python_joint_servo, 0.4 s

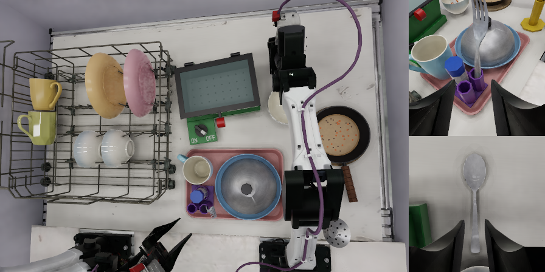R joints 2 133 108 -25 -1 -2, 576 -281 68, 64 5 -77, 7 -100 0, 26. L joints -94 67 12 47 -42 1, 94 -1 150, 62 -78 -11, -79 -61 -11, 45. Camera 288 -206 876, 8 19 -98, 0 -98 -19
right.servo_j([0.039, 2.324, 1.887, -0.441, -0.022, -0.032])
right.gripper.move(0.026)
left.servo_j([-1.646, 1.163, 0.203, 0.822, -0.740, 0.026])
left.gripper.move(0.045)

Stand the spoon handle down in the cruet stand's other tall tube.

right.servo_j([0.040, 2.416, 1.949, -0.408, -0.019, -0.028])
left.servo_j([-1.646, 1.163, 0.203, 0.824, -0.740, 0.026])
left.gripper.move(0.046)
